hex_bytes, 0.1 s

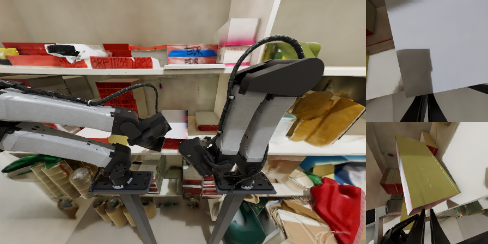R -3 348 392, -41 26 88, 31 94 -14, 11. L -123 349 399, 7 74 66, 96 13 -25, 10. Camera 413, 0 49 87, 100 0 0

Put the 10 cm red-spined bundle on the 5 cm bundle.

800800800800800800E408047FA801800800800E3A
